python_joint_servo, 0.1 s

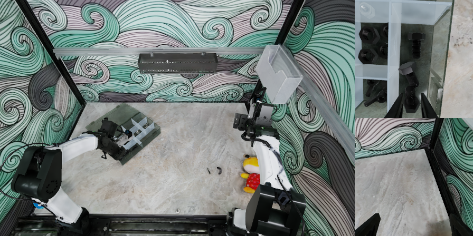R joints -14 78 66 -27 -3 -2, 400 -400 245, 76 -15 -64, -20 -98 0, 92. L joints -11 98 57 -34 7 25, 335 216 49, 23 -19 -95, -62 -78 0, 23. Camera -109 -85 866, 64 1 -76, 1 -100 -1
right.servo_j([-0.251, 1.366, 1.149, -0.467, -0.044, -0.032])
right.gripper.move(0.092)
left.servo_j([-0.194, 1.710, 0.997, -0.589, 0.129, 0.444])
left.gripper.move(0.023)

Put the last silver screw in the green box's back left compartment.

left.servo_j([-0.195, 1.702, 1.004, -0.602, 0.128, 0.444])
left.gripper.move(0.022)
